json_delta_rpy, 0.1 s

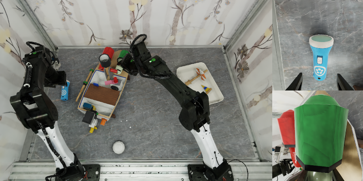R 497 111 154, 40 65 -65, -20 -63 -75, 37. L 423 444 82, 5 1 -100, 10 -99 0, 59. Camera 2 36 858, 45 0 -89, 0 -100 0

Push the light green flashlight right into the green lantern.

{"right": {"grip": 0.00}}
